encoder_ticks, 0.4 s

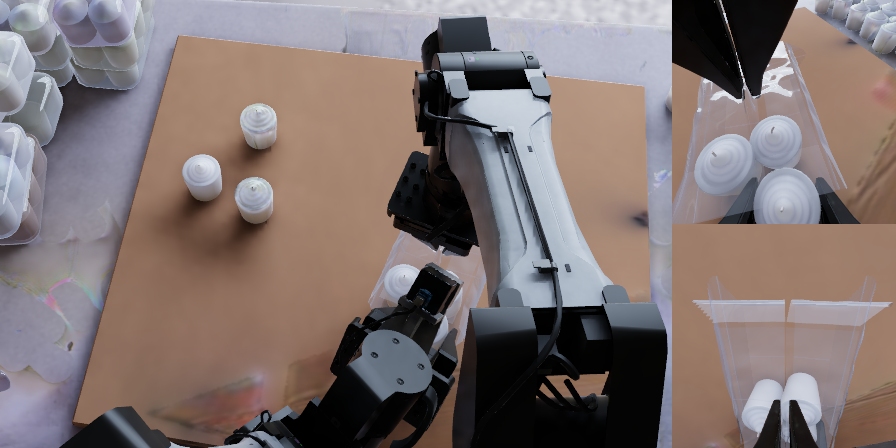R joints 8 119 99 -71 0 26, 393 -94 84, 0 0 -100, -30 -95 0, 8. L joints -41 98 27 38 -11 -7, 321 -87 46, 75 -40 -52, -47 -88 0, 43. Camera 54 -27 806, 43 5 -90, 11 -99 0
2142,3400,3178,1243,2050,2338,8,1580,3158,2359,2480,1922,1963,43

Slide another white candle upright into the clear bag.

2142,3400,3178,1236,2050,2339,0,1568,3012,2240,2472,1858,1937,62
